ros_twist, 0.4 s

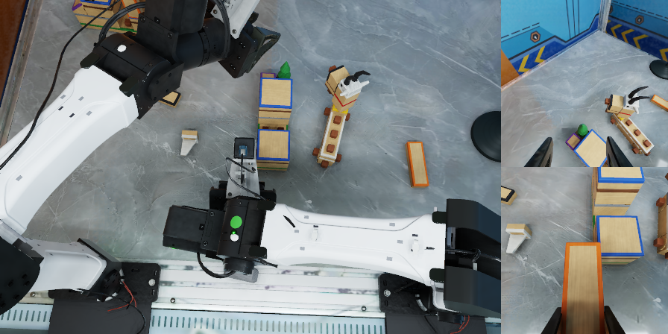R 166 54 115, 67 -2 -74, 0 -100 2, 32. L 368 36 276, 59 -65 -48, -74 -67 0, 47. Camera -30 42 792, 32 0 -95, 4 -100 1

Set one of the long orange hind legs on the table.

right_twist: {linear: {x: -0.043, y: 0.046, z: -0.124}, angular: {x: 0.03, y: -0.03, z: 0.03}}
right_gripper: {position: 0.000}
left_twist: {linear: {x: 0.000, y: 0.000, z: 0.000}, angular: {x: 0.00, y: 0.00, z: 0.00}}
left_gripper: {position: 0.048}
